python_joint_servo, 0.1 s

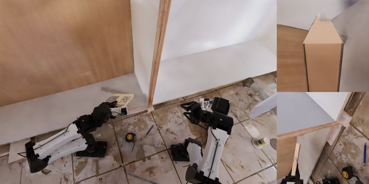R joints -20 45 65 -82 -46 37, 165 -241 293, 56 56 -61, -43 -43 -79, 60. L joints -52 38 34 -25 -26 54, 220 151 232, 84 -34 -43, -51 -20 -84, 15. Camera -184 4 992, 54 1 -84, 4 -100 1
right.servo_j([-0.356, 0.778, 1.137, -1.433, -0.805, 0.641])
right.gripper.move(0.060)
left.servo_j([-0.904, 0.671, 0.602, -0.429, -0.459, 0.941])
left.gripper.move(0.015)

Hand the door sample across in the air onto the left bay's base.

right.servo_j([-0.356, 0.778, 1.133, -1.430, -0.804, 0.643])
left.servo_j([-0.776, 0.635, 0.636, -0.505, -0.414, 1.012])
left.gripper.move(0.000)
